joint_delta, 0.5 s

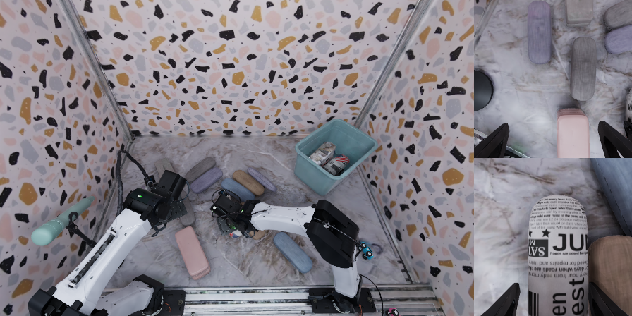R joints 60 114 77 -31 15 31, 262 58 35, 41 17 -89, 42 -91 2, 70. L joints -23 64 61 -71 -21 -47, 220 275 180, 39 22 -89, 46 -89 -2, 93. Camera -130 58 878, 64 -3 -77, -2 -100 2

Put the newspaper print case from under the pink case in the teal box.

R488541496564490485499 L500500500500500500501
